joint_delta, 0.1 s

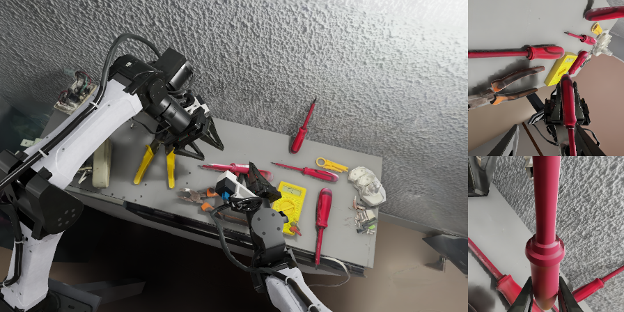R joints 34 114 45 56 6 -39, 429 -35 104, 85 47 -21, 49 -60 63, 23. L joints -16 141 136 -82 47 -39, 433 59 145, -15 -71 -69, 41 -67 61, 54. Camera 216 -70 750, 34 11 -93, 31 -95 0

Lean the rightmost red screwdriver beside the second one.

R500513542456567589477 L514481491488399550505
